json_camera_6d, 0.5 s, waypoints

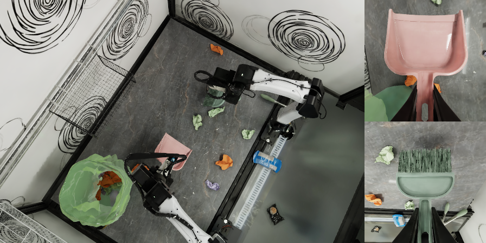R 215 -111 1103, 2 18 98, 43 -89 16, 22. L -90 210 1040, 2 -17 99, 83 56 8, 25. Camera 1224, 0 -20 -98
{"right": {"position": [0.215, -0.111, 1.103], "rotation": [-0.903, -0.418, 0.096, 0.429, -0.890, 0.158], "gripper": 0.022}, "left": {"position": [-0.090, 0.210, 1.040], "rotation": [0.564, -0.812, -0.151, 0.826, 0.559, 0.077], "gripper": 0.025}}

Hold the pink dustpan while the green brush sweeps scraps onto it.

{"right": {"position": [0.213, -0.111, 1.099], "rotation": [-0.923, -0.376, 0.078, 0.384, -0.905, 0.183], "gripper": 0.000}, "left": {"position": [-0.088, 0.206, 1.047], "rotation": [0.578, -0.795, -0.181, 0.815, 0.573, 0.087], "gripper": 0.000}}
